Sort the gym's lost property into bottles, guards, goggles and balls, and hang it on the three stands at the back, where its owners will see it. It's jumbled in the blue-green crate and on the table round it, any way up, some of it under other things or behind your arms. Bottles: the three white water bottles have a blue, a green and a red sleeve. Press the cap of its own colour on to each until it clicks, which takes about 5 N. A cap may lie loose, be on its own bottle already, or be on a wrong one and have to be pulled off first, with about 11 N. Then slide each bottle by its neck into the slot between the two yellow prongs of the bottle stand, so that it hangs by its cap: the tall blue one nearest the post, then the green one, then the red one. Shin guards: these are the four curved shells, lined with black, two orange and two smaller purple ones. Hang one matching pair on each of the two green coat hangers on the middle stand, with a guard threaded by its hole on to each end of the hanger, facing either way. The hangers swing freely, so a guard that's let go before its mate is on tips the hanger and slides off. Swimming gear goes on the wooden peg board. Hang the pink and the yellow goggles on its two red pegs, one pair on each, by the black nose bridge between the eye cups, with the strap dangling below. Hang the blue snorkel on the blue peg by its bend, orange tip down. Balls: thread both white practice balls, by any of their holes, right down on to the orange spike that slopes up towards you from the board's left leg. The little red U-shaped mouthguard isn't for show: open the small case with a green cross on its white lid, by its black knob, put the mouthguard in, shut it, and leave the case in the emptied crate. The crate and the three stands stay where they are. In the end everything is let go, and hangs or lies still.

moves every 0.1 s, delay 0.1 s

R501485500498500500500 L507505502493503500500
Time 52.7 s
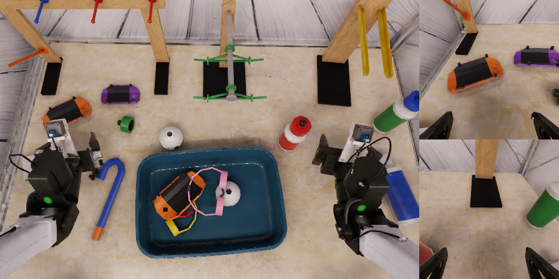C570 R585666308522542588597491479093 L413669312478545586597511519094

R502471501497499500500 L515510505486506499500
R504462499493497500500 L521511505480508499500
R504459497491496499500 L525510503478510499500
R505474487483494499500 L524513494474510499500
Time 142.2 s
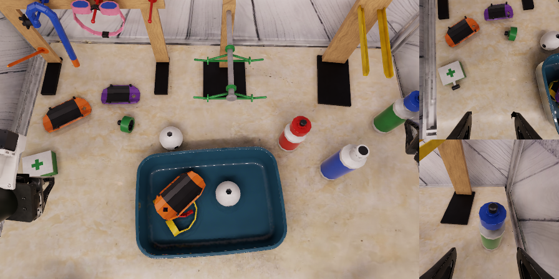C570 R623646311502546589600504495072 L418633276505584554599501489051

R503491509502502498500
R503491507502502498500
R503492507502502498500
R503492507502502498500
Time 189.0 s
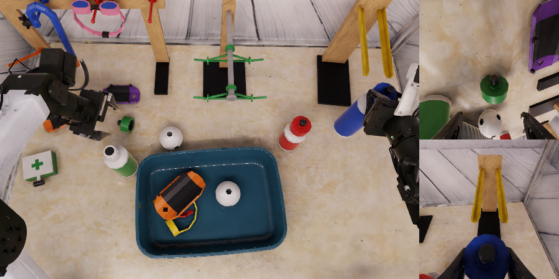C570 R590628320508543590599503490046 L437668322530594517526475593071

R500499498
hold
hold
R500502500
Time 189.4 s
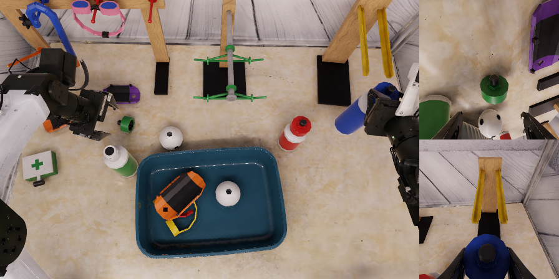C570 R590627319508542590599503490046 L437668322530594517526475593071

R500503500
R500502500
R500503500
R500502500
R500502500
R500502500
R503502506
R505501512499501501490
R506501518
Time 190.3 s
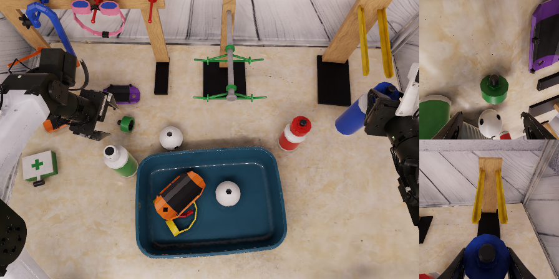C570 R590626320508542591599502490046 L437668322530594517526475593071

R505502523
R504505522
R504505522
R503505515
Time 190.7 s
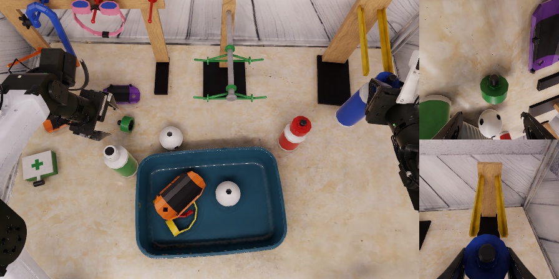C570 R591625326508542591599502490046 L437668322530594517526475593071

R503505509
R502505505
R502505504
R502505504
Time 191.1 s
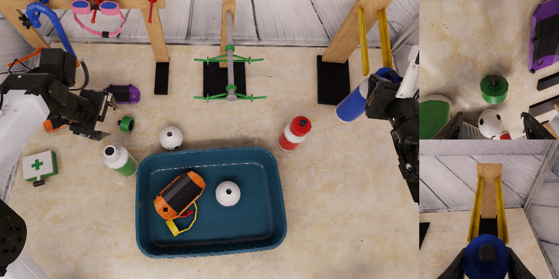C570 R591625328508542590599502490046 L437668322530594517526475593071

R502505504
R500504508
R499502511
R499500513
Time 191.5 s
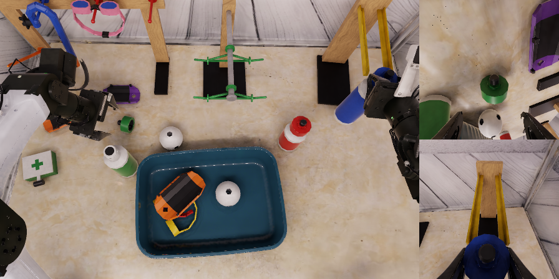C570 R592627329508543590599502490046 L437668322530594517526475593071

R500499513
R501500512
R500500512
R500501512
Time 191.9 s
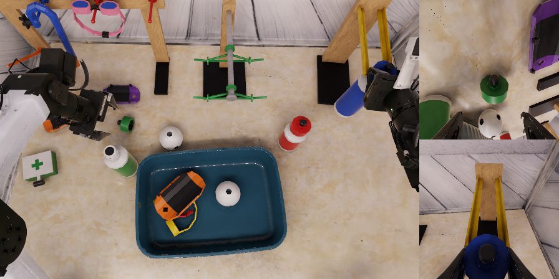C570 R592627333508543590599502490046 L437668322530594517526475593071

R500503511
R500503510
R499504509
R499505509
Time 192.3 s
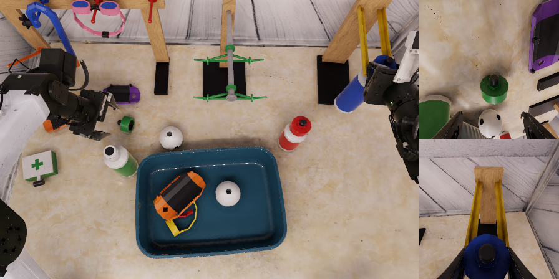C570 R593627336508542590599502490046 L437668322530594517526475593071

R499506509
R499506506
R499506504
R498506502
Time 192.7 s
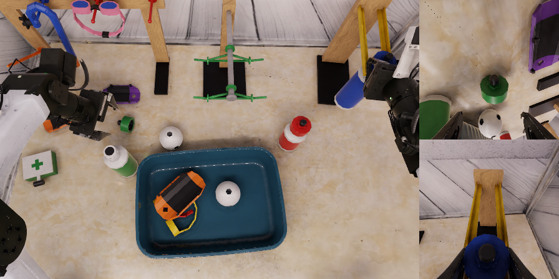C570 R593627339508542591599502490046 L437668322530594517526475593071

R498506501
R498506501
R498506501
R498506501
R498505500
R498506499
R498506499
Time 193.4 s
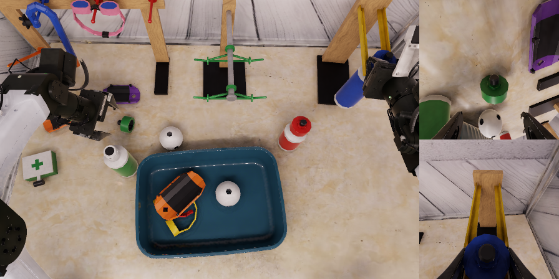C570 R593627339509541591599502489046 L437668322530594517526475593071

R498505499
R498505499
R499505499
R499505499
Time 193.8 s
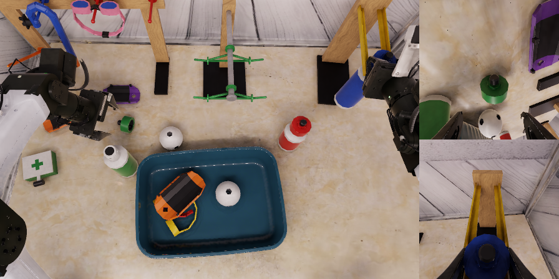C570 R593627339510541591599502488046 L437668322530594517526475593071

R499505499
R500505508
R501505518
R502505526
R502505527
R503505526
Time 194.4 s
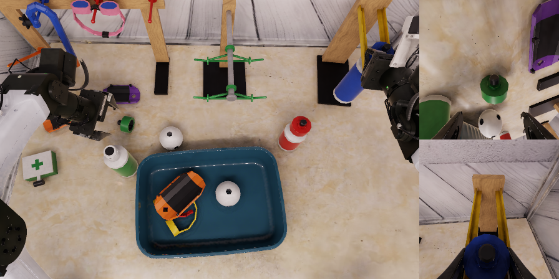C570 R594627346509541591599502489046 L437668322530594517526475593071

R503505526
R503506526
R503506525497499500490
R503506525497499500490
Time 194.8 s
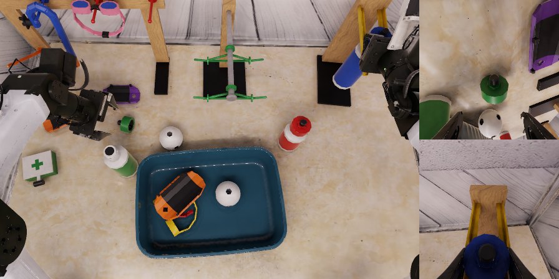C570 R595627356509540591599503489046 L437668322530594517526475593071

R503506524497499500490
R502506515497499500490
R502507513497500501490
R502507512496500501490
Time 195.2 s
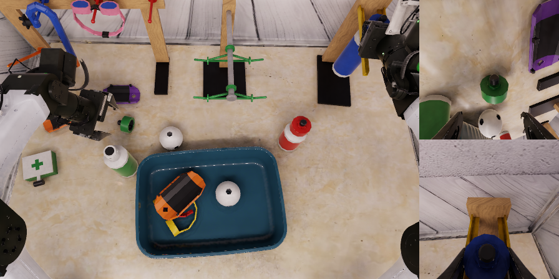C570 R596627364509540591599502489046 L437668322530594517526475593071

R502507514497500501490
R502507511497500500490
R501507508497500500490
R501507507497499500490
